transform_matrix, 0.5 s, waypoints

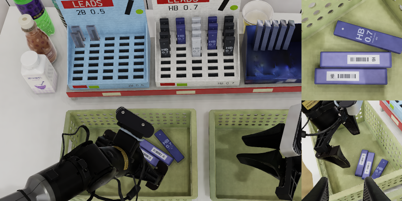R 225 -73 261, 18 86 -48, 96 -25 -11, 25. L 258 124 85, 39 -22 -90, -48 -87 1, 99. Camera -3 -3 879, 44 14 -89, 10 -99 -10
right matrix: 0.215 0.961 0.175 0.225 0.439 -0.255 0.862 -0.073 0.873 -0.108 -0.476 0.261; gripper: 0.025
left matrix: 0.785 -0.485 0.386 0.258 -0.432 -0.875 -0.219 0.124 0.444 0.005 -0.896 0.085; gripper: 0.099

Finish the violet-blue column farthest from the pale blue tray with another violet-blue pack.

right matrix: 0.106 0.976 0.191 0.214 0.345 -0.216 0.913 -0.072 0.932 -0.031 -0.360 0.284
left matrix: 0.773 -0.506 0.384 0.259 -0.455 -0.863 -0.221 0.121 0.443 -0.004 -0.897 0.081
